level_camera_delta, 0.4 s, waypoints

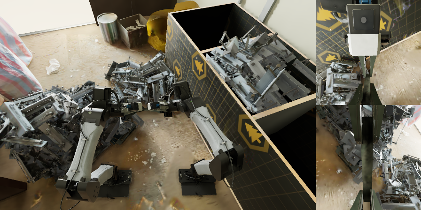R -17 679 429, -84 52 14, -12 -44 89, 11. L -68 625 395, 88 38 30, 12 44 -89, 11. Camera 964, 1 83 56, 100 -1 0

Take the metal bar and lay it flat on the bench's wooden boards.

R500500500500501500522 L500501501500500500496
